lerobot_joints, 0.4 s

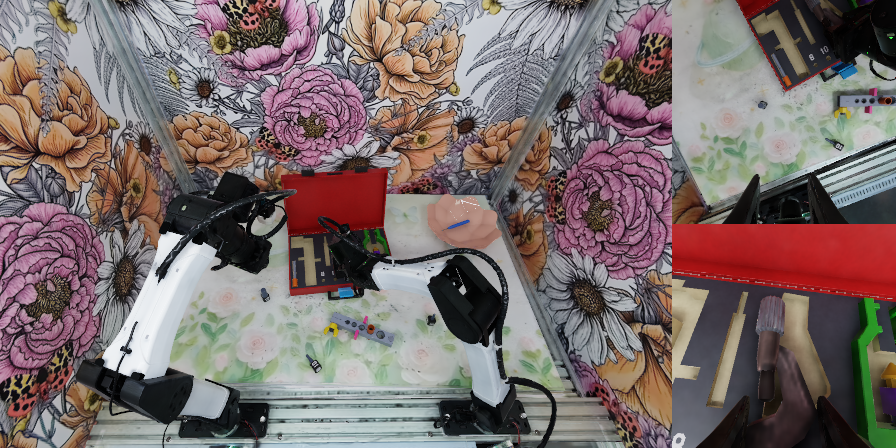R joints 44 120 78 -8 24 22, 421 8 63, 71 12 -70, 21 -98 5, 51. L joints -18 82 103 -92 2 5, 253 216 305, 31 -13 -94, -41 -91 0, 34. Camera -137 54 881, 65 -1 -76, -1 -100 1
{"right_j1.pos": 44.4, "right_j2.pos": 120.1, "right_j3.pos": 78.5, "right_j4.pos": -8.3, "right_j5.pos": 23.7, "right_j6.pos": 21.7, "right_grip.pos": 55, "left_j1.pos": -17.6, "left_j2.pos": 81.8, "left_j3.pos": 103.1, "left_j4.pos": -91.8, "left_j5.pos": 2.2, "left_j6.pos": 5.0, "left_grip.pos": 37}

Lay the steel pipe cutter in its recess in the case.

{"right_j1.pos": 43.4, "right_j2.pos": 120.9, "right_j3.pos": 78.0, "right_j4.pos": -2.8, "right_j5.pos": 26.6, "right_j6.pos": 24.5, "right_grip.pos": 10, "left_j1.pos": -17.6, "left_j2.pos": 81.8, "left_j3.pos": 103.1, "left_j4.pos": -91.8, "left_j5.pos": 2.2, "left_j6.pos": 5.0, "left_grip.pos": 37}
